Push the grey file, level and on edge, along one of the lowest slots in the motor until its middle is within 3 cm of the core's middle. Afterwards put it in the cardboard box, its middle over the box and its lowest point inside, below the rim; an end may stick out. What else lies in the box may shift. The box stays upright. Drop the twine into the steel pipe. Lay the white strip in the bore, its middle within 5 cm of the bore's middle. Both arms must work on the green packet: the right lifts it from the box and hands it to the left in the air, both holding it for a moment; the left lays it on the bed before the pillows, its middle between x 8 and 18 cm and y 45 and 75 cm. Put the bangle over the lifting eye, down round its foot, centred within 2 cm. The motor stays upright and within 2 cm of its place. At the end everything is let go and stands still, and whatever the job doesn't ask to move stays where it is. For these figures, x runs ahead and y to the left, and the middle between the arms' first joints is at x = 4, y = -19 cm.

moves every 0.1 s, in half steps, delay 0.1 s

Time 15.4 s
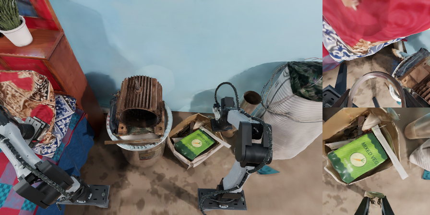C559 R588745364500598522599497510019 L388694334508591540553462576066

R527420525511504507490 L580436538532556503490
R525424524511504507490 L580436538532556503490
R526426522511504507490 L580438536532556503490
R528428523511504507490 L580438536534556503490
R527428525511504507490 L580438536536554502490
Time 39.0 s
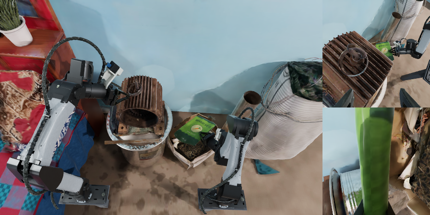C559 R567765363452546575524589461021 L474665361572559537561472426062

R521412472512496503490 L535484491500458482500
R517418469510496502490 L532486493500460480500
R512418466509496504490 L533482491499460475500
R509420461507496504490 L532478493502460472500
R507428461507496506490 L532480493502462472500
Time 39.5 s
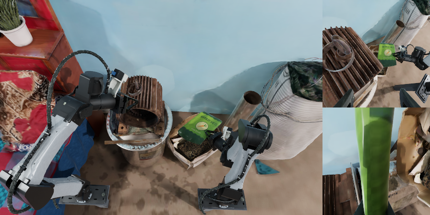C559 R571746358450537578522593470021 L483666354568555548572462442062

R503426460507496506490 L533478489503462470500
R499428459505496507490 L533476491501462467500
R497434456503496507490 L531478490501464467500
R495430458502496509490 L529478490502464466500
R492436455500496510490 L529478488500464461500
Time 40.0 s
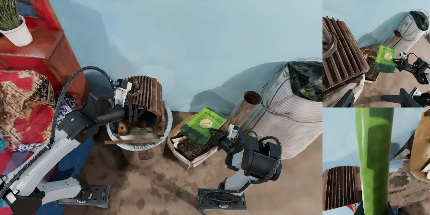C559 R572731354449530581521595478021 L490667347567549556574451454062

R490444455497496512490 L527478488502466464500
R486444454497496514490 L525476487500466461500
R482446453495496515490 L525476487501466457500
R481450457493498515490 L523478489501468459500
R479446458494498517490 L521480486499470457500
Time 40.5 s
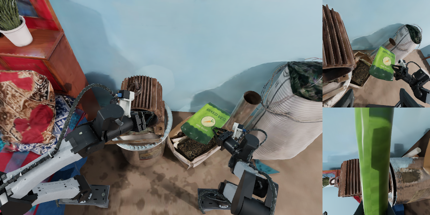C559 R569715347445522581519597487021 L497669340567540563570437465062

R476444462494498517490 L521478486498468454500
R478444469496498518490 L520478486497472456500
R473434475500498516490 L520480484495472456500
R467426480503498515490 L520480484494470454500
R469428483503498513490 L518486484495474456500
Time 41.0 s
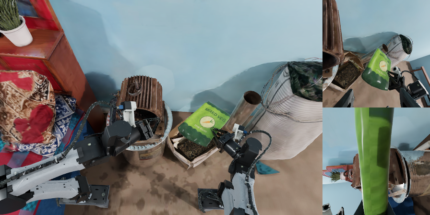C559 R563704341441516579511599489020 L503669334566531568560423476062

R470422489505502513490 L520492482494474454500
R468424495505506513490 L523498480490472451500
R476436499504508511490 L520498484493476457500
R474436507506510511490 L522502484490476455500
R475434513508512512490 L520504482488474450500
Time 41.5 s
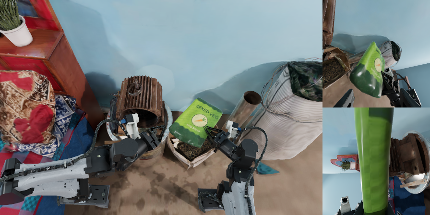C559 R553691337434508575505600494020 L508671327565521573544411486062

R483444513508512510490 L515502487491478459500
R486440517514516509490 L516506483489480459500
R491438523517518508490 L511504488489480459500
R487434524519516508490 L511508486489482459500
R500436520519516506490 L508508490492486470500
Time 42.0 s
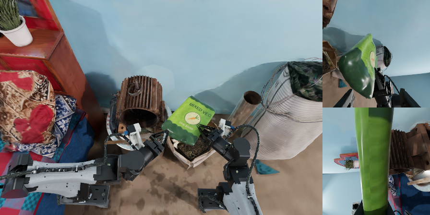C559 R544688338431506572500600492020 L513674322563513577526403496062

R507436522521518507490 L505504495494486472500
R506438520521516507490 L503500495493488474500
R500438516521514507490 L506506491493490476500
R501438515519512506490 L504512491494490480500
R503436515521514507490 L504512493494490482500
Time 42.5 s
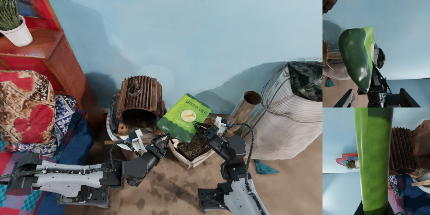C559 R540686340432504573498600493020 L515675320560509579512401501062

R505436515521514507490 L504512493496490483500
R503438515521512507490 L504512493496492483500
R508440512521512507490 L501512494495492485500
R512442511519512506490 L498508498496494489500
R515444507519512506490 L496504499498494491500
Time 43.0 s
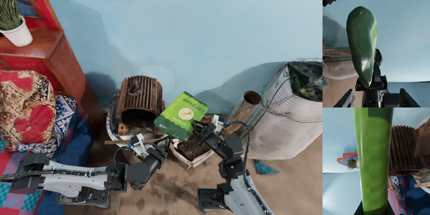C559 R538686341432504573498600493020 L516676319559507580506400504062

R517446508519512506490 L496504501499496496500
R515444505519512506490 L498506500
R515446505518512504490 L498506500
R514454503516510503490 L498508500
R510466502512506503490 L498506500
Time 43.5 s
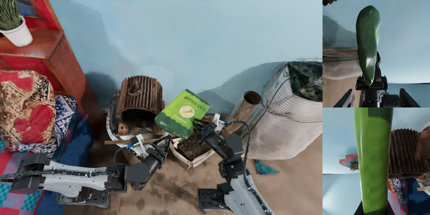C559 R540679342435497576495600500020 L516677319558506581504400504062

R506488501506504501490 L500504500
R502502502
R502506502
R500508500
R498508500
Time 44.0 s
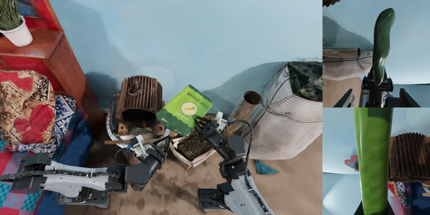C559 R540678342437495577495600502020 L516677319558506582504400504062

R498508500
R498508500
R498508500
R498508500
R498508500
R498506500
R500506500 L500498508
R500506500 L500496516
R500506500 L500494537
R500506500 L500490553
R500506500 L509488561
R500506500 L521484560502508500500
R500506500 L535484553502510498500
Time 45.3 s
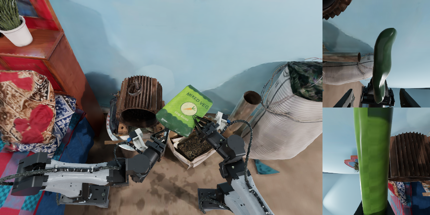C559 R540678342436495577495600502020 L515678329555507583505400505062

R500506500 L541482548503510497500
R500506500 L541480536503510497500
R500504500 L538478531503508495500
L528474523503508495500
L521474517503506495500
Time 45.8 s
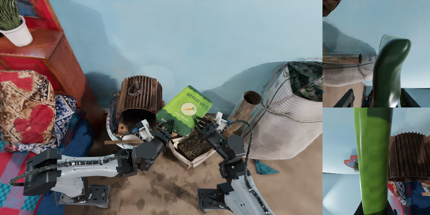C559 R540678342436495577495600502020 L521679337557508582506400506062

L514474509503504495460
L511476507503504495460
L509478504503504497463
R500492500 L507488504502504498481
R500492500 L507488504502504498486
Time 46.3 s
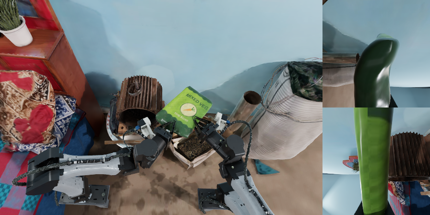C559 R540680342436497577495600500020 L521677338557507582504400505020

R500492500 L507488504502504498488
R500492500 L506488501502502498489
R500492500 L506488501502502498489
R500492500 L504490501
R498494498 L504492499
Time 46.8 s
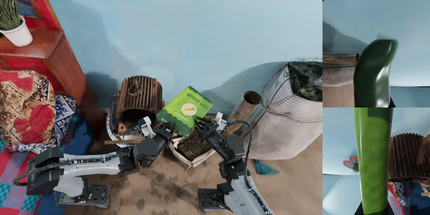C559 R540679343437496578495600501020 L522677338558507581505400505019

R498496498 L502492498
R497496497 L502494498
R497496497 L502494498
R497498497 L502494498
R497498497500498500540 L502494498
R497498497500498500540 L502496498
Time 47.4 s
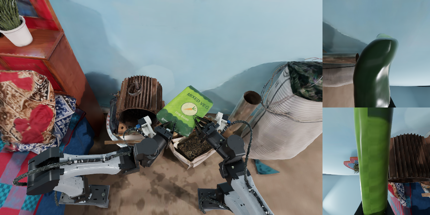C559 R540678342437494577495600503045 L523677338558507581505400504018

R498500500498498500529 L500496500
R502508502 L494492501
R503512505494502499500 L491490502
R503514505494502499500 L491490502
R503514505494502499500 L493490503
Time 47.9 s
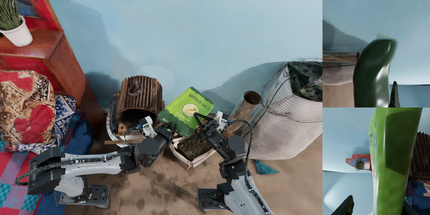C559 R540677342436493576494600504061 L523677338559507580506400504018

R503512503494502499500 L494490501
R507510497 L494490501
R510508492 L494490501
R518508482 L494490501
R525508471 L494490501
R534514458 L488484497
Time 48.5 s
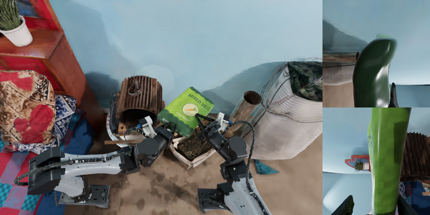C559 R543676340437493578495600505061 L523677338559507581505400504018

R536528449492496500500 L483480494503498497490
R537540443488494499500 L468472487505496495490
R534548440484492500500 L457470482507494497490
R515552462479488502500 L444470475509494498490
R497550479479484503500 L438470474511494498490
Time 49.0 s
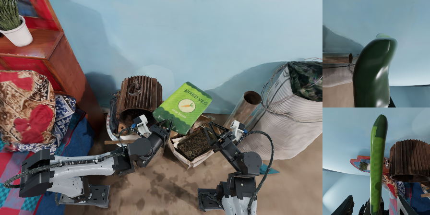C559 R554673329442489581498599512061 L516667336557499582496400501018

R483546492480482506500 L434474475510492500490
R488536497485490505500 L434476475510492500490
R494530501487494505500 L433482477510490502490
R497526503489498504500 L431486477510490502490
R499522504491498504500 L432494485507488504490
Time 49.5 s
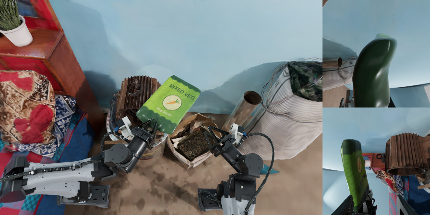C559 R552678328437494577496600505061 L499656330550488585487401494018

R500514502 L432500493507488504490
R500504502 L432510510505484505490
L436518521504482509490
L437526533502478511490
L436530541502474511490
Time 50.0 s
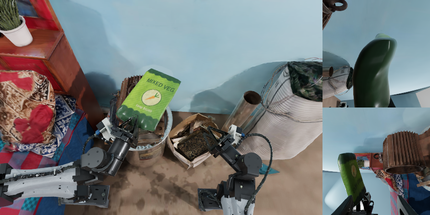C559 R552679328436495577494600502061 L484651332540482590481402489018

L437534543502474511490
L438534541500476510490
L434532537500476510490
L435530533500478510490
L436536529500476510490
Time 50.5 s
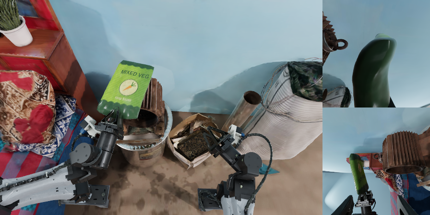C559 R552679328436495577494600502061 L464651340518479596479404483018

L436540529497476512490
L439540525497476512490
L436536523497476512490
L434538518497474512490
L434538518497476512490
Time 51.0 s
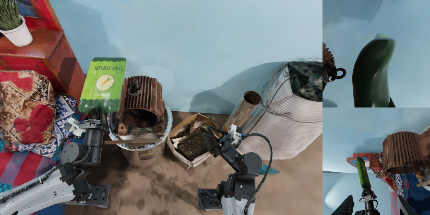C559 R552679328436495577494600502061 L446653344497476597480405476018

L434540512495474511490
L435540508496474509490
L439542507496476509490
L436544504495474511490
L434542502495472511490
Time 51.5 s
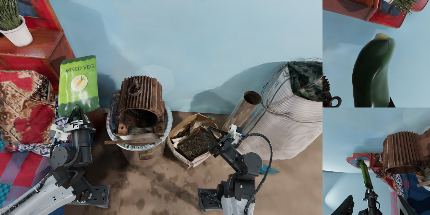C559 R552679328436495577494600502061 L428654342476473593481407468018

L439542499493474511490
L440540495494474509490
L438540492494472509490
L438546494492470510490
L437548498490468510490
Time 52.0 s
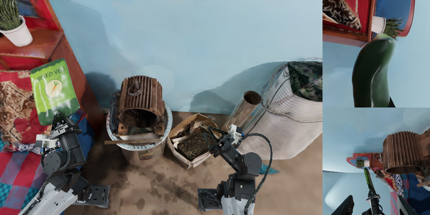C559 R552679328436495577494600502061 L411657337454470584487409461018

L438548505485468511490
L436548510483468511490
L437550517484470509490
L439554523482472508490
L443556526480476508490
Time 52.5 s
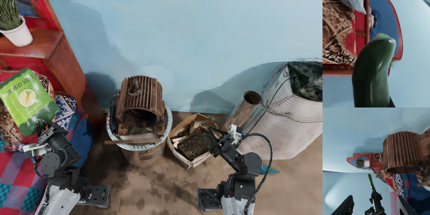C559 R552679328436495577494600502061 L392662332429472565500408461018

L442552520480478506490
L441548509483480502490
L438546505485480501490
L438550501484482500490
L437554498484482498490
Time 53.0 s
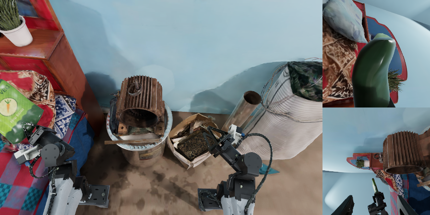C559 R552679328436495577494600502061 L375668327413476543510406468018

L439554490484482498490
L438554484484482497490
L440552483487484495490
L440554485485486493490
L437558488481488492490
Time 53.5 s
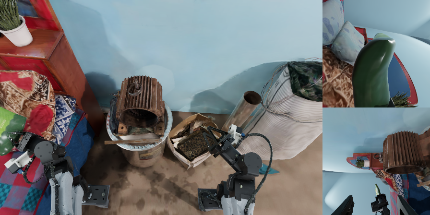C559 R552679328436495577494600502061 L362673319406479526514405474017

L441560491482490490490
L439568499478494487490
L438570505479498485490
L436570504479502483490
L438566501481502484490
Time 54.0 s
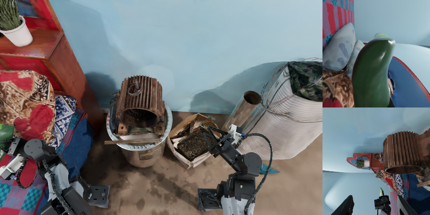C559 R552679328436495577494600503061 L347687313401493513506401490017

L439560499485504484490
L441554499487504485490
L442552495491504486490
L445552490493502484490
L448554486495502485490
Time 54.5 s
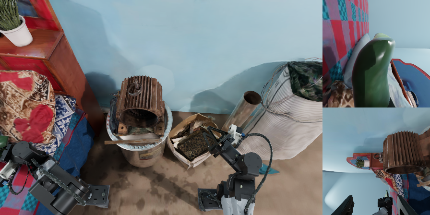C559 R552679328436494577494600503061 L337699309401505509495400498017

L452560485495502485490
L459562491497504485490
L466558495499504487490
L474546498500506490490
L479534503501506494490
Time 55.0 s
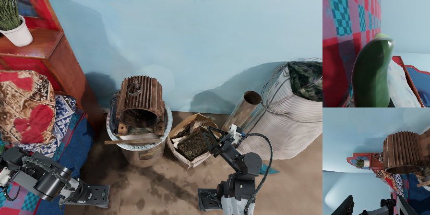C559 R552679328436494577495600503061 L329712303402518505482402502017

L484528507501506496490
L488528510501506496490
L490526508501504496490
L490524506
L491524504501504496490
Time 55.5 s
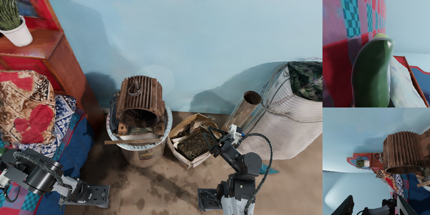C559 R552679328436494577495600503061 L328716304402520506480402502017

L491524504
L491526504
L493520505
L495516505
L497510503
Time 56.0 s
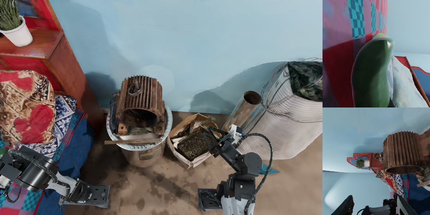C559 R552679328436494577495600503061 L327718304402520506480402501017

L497512503
L499514504
L499514504
L499512504
L500510502
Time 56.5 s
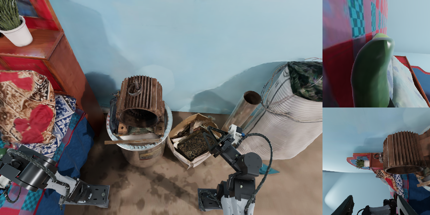C559 R552679328436494577495600503061 L327718304402520507480402501017

L500508502
L502508502
L502506500
L502508500
L502508500
L502506500
L502506500
L502506500
L502506500
L502506500
L502506500499500496540
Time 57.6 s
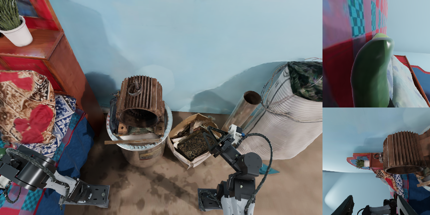C559 R552679328436494577495600503061 L326718304402520507480402501017

L502506500499500496540
L502506498499500496528
hold
L500496500
L500492500
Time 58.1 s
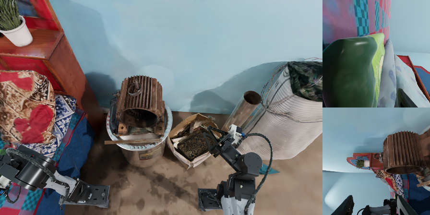C559 R552679328436494577495600503061 L327720304403523507477403502057

L500490500
L498492500
L498494500
L498498500500498498500
L500500500501498488500
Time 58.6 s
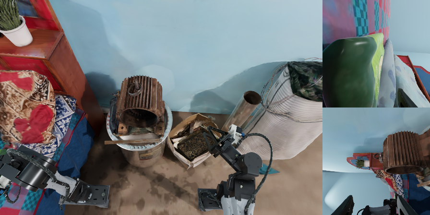C559 R552679328436494577495600503061 L327720304403523507477403502057

L502502500499498477500
L509510498498500465500
L515526497494500452500
L536544496494500445500
L553554491492500443500
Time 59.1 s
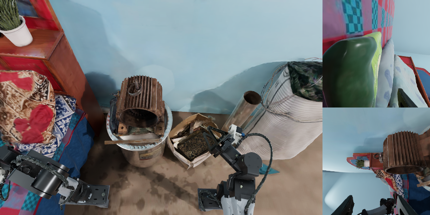C559 R552679328436494577495600503061 L326714306406534508466406501057

L576552488491500447500
L587542488490500451500
L590508491492500453500
L588480491492500453500
L587468495490504453476
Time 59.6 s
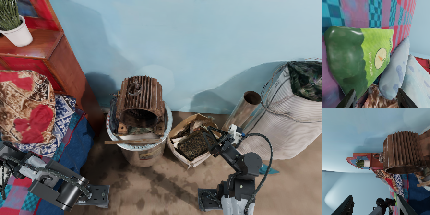C559 R552679328436494577495600503061 L339707306416553510447415501052

L590472500486508452476
L594492509482516451486
L593502515480522452500
L592504518481524457500
L589500522482526461500
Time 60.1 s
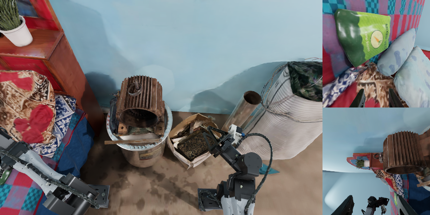C559 R552679328436494577495600503061 L350696311426565517436424510033

L589496524483528466500
L587492523483528467500
L589494522482528469500
L589496522480530469500
L589504522479530467500
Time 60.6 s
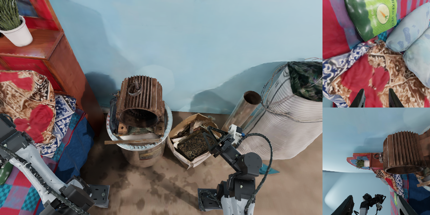C559 R552679328436494577495600503061 L366686321440574530432433529033

L589508522477530466500
L591514522476530468500
L594516521476532468500
L595520517474532470500
L593524516474532470500
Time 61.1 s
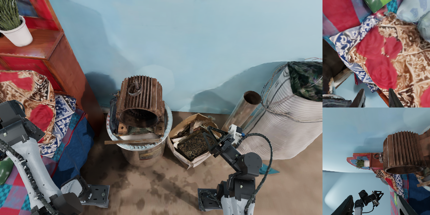C559 R552679328436494577495600503061 L381682329456581538433442547033

L593532516472532471500
L591536514472532471500
L592542512471532473500
L590546510471534473500
L587554507471534475500
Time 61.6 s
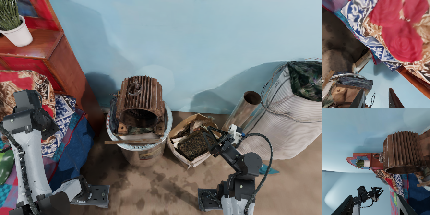C559 R552679328436494577495600503061 L399684337477589539442455568033

L585558506471534475500
L581566506472534477500
L579576503470534477500
L572588498468534479500
L568592499469536481500
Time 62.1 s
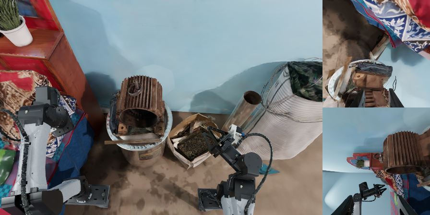C559 R552679328436494577495600503061 L416694341499595532456470585033

L564594498471536481500
L560596497473536484500
L554600496473534484500
L551602493474534486500
L547604490474532486500
